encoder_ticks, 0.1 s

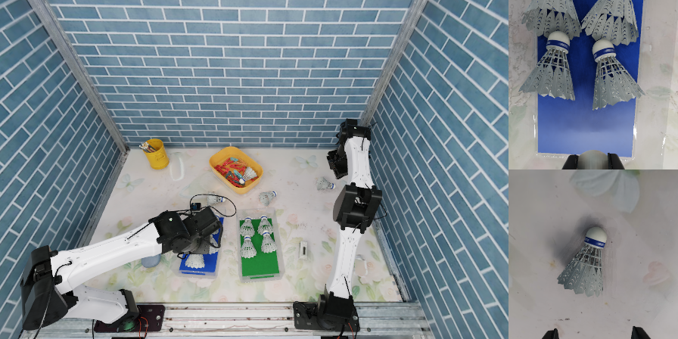R joints -11 137 142 -85 1 64, 486 -405 140, 17 -5 -98, -96 -25 -15, 48. L joints -56 81 64 -62 -16 -53, 191 105 133, 34 0 -94, -2 -100 -1, 18. Camera -121 -67 881, 64 -1 -77, 0 -100 1
1927,3607,3667,1082,2061,2781,48,1409,2965,2777,1342,1866,1442,18

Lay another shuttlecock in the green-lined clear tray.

1907,3665,3714,1054,2094,2958,48,1404,2946,2758,1383,1834,1412,17
